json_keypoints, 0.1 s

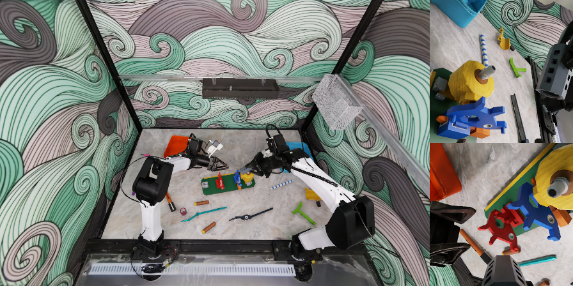R 305 -107 188, 25 60 -76, -48 -61 -63, 29. L 348 0 138, -12 -97 -23, -68 -9 73, 49. Camera -135 54 887, 65 0 -76, 1 -100 1
{"right": {"points": [275.0, -178.7, 279.9, 316.6, -92.3, 203.7, 293.4, -122.0, 172.9]}, "left": {"points": [362.1, 116.3, 165.7, 324.4, -2.7, 163.3, 371.2, 3.5, 112.9]}}

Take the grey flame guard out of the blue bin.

{"right": {"points": [271.3, -165.8, 269.4, 303.5, -81.0, 190.2, 293.9, -92.3, 176.8]}, "left": {"points": [350.4, 118.3, 186.7, 304.6, 2.1, 188.8, 360.1, 0.1, 147.6]}}
